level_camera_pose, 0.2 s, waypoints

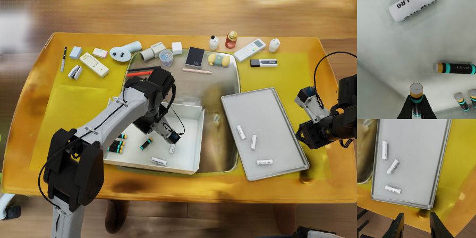R 351 653 273, -12 95 27, 92 1 39, 36. L -94 769 356, -8 99 12, -65 4 -76, 13. Camera 818, 0 90 44, 100 0 0
R588663318488595527592501539036 L477692339492599512435504424013

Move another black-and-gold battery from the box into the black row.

R588663318488596527592501539036 L465687341492598516458511410000
